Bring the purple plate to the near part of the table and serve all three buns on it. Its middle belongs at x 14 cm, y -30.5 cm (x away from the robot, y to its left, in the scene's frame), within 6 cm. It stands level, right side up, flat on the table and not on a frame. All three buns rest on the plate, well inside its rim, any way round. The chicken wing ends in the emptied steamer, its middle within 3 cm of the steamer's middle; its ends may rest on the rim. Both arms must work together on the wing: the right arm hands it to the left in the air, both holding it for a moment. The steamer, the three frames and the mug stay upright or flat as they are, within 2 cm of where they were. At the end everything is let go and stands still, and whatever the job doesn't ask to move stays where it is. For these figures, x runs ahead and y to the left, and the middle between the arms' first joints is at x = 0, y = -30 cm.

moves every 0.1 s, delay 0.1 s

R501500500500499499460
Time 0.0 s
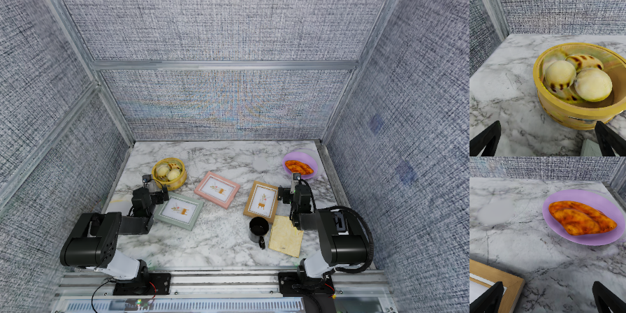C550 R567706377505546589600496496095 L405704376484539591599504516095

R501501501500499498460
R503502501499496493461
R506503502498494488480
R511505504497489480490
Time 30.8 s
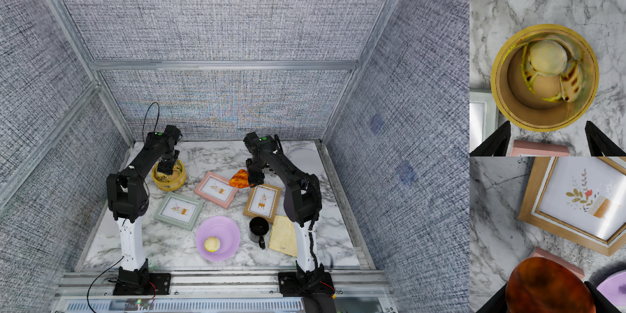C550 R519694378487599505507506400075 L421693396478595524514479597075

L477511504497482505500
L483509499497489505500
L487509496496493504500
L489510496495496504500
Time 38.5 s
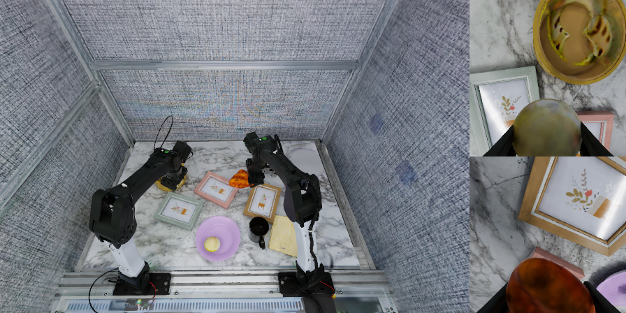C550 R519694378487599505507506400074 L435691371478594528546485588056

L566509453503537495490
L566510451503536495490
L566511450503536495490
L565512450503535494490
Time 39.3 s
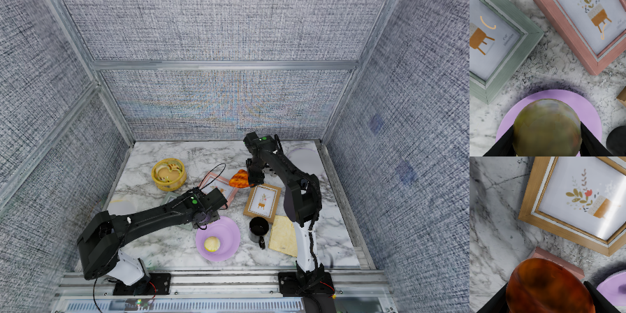C550 R519694378487599505507506400074 L471701337503594534592484535056

L520528490500510495490
L513532497500505496490
L511534500500503496490
L511527500500503496490
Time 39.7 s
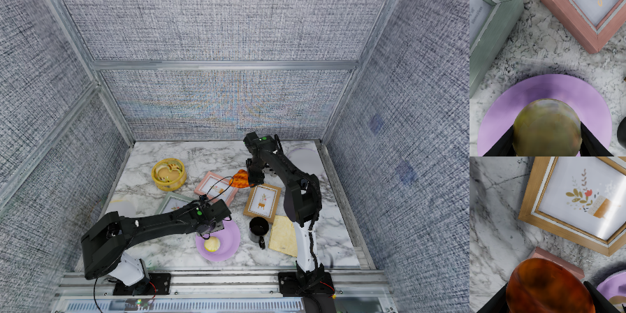C550 R519694378487599505507506400074 L477710331508594534596483524056

L510520501500502496490
L511511502500502495490
L509506501500502496490
L506504499500502497520
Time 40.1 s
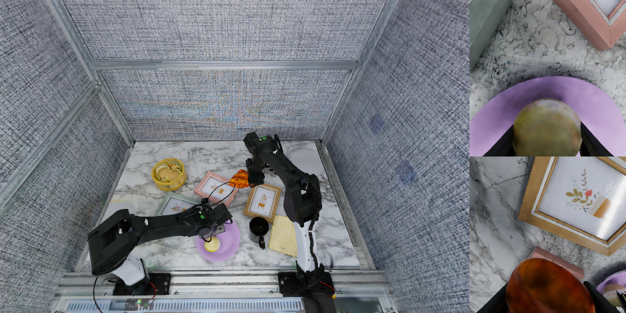C550 R519694378487599505507506400074 L478715332509593535595482524056

L505504498499502498520
L503504498499502498518
L503504498
L502504498
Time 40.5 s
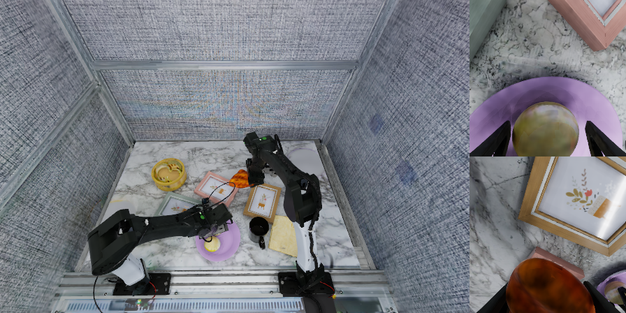C550 R519694378487599505507506400074 L479715332510593536595480523075

L502503499
L502502499
L500501500
hold
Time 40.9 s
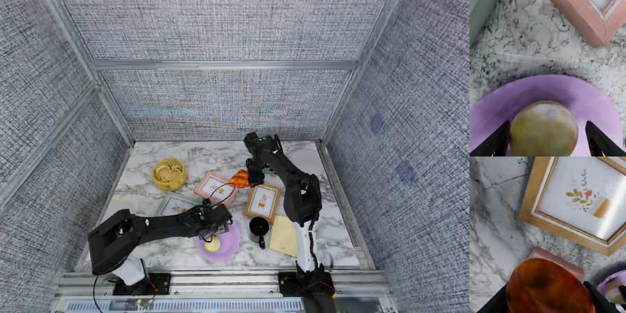C550 R519694378487599505507506400074 L479716331512593535595479522076

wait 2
L499492500
L499484500
L498465501
L500445503
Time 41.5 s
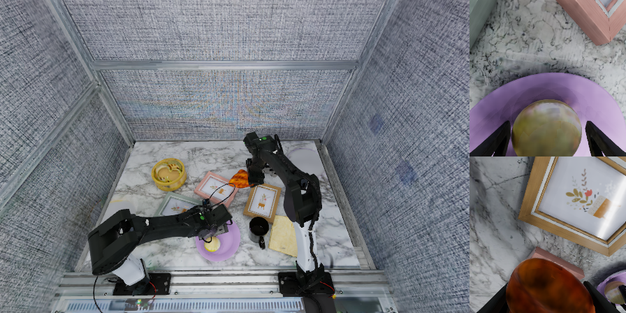C550 R519694378487599505507506400074 L479716331511594533596481522076

L492437514500495498481
L480441522499492498481
L458461537495485500490
L444476547492481500500
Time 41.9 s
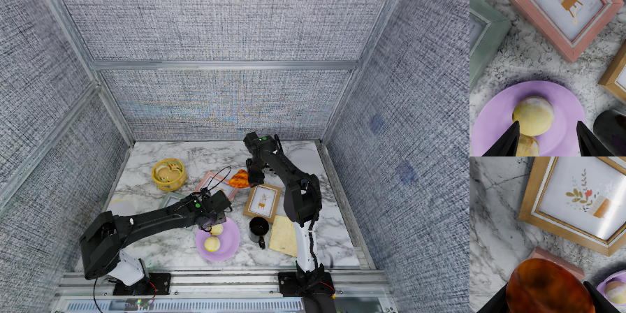C550 R519694378487599505507506400074 L478700337513593535593477527057

L440482554492479499500
L443484557492479497500
L448487558493479496500
L449488558493479495500
